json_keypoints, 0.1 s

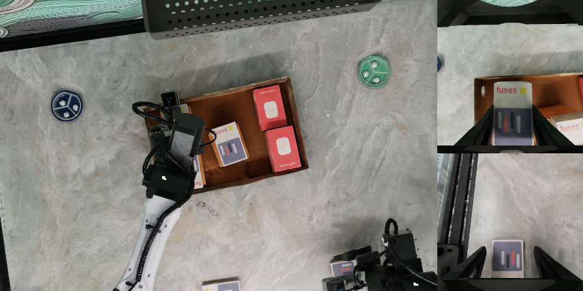R 132 -207 41, -1 56 -83, 100 3 1, 77. L 513 112 90, 53 2 -85, 3 -100 0, 57. Camera 406 35 1273, 4 -1 -100, -14 -99 0
{"right": {"points": [133.1, -274.2, 140.5, 83.6, -208.7, 40.5, 180.6, -206.0, 41.3]}, "left": {"points": [448.9, 110.1, 191.3, 514.0, 73.8, 89.7, 511.6, 150.6, 89.7]}}

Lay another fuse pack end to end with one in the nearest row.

{"right": {"points": [151.2, -256.1, 164.8, 112.3, -181.7, 66.1, 209.1, -194.4, 66.7]}, "left": {"points": [448.4, 110.7, 195.8, 514.7, 80.4, 95.2, 512.5, 144.6, 95.0]}}
